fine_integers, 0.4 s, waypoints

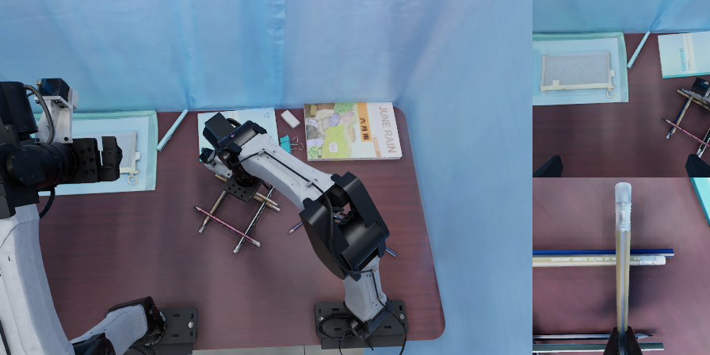R 300 11 47, 1 0 -100, 85 -53 1, 6. L 273 267 313, 50 -1 -87, -1 -100 1, 95. Camera 15 -13 867, 35 -2 -93, -4 -100 1
29982,1128,4750,27444,15186,90,594,27340,26747,31345,30214,-21,8070,9460

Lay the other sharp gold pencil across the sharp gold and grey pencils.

29815,1057,3295,27444,15162,7,0,27333,26749,31354,30215,-36,8074,9460
